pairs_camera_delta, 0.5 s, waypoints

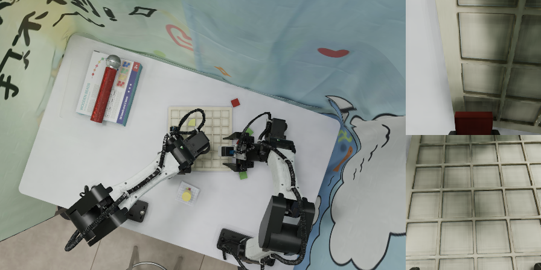R 79 55 1016, -76 1 65, 2 -100 4, 80. L -99 104 997, -15 24 96, 99 1 15, 24. Camera 1034, 0 -4 -100

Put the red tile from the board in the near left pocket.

R: position x=+2 y=+0 z=+5 rotation rx=+0.1 ry=+1.5 rz=-0.6 grip=-1 | L: position x=+0 y=+0 z=+6 rotation rx=+0.3 ry=+0.2 rz=+0.1 grip=-5
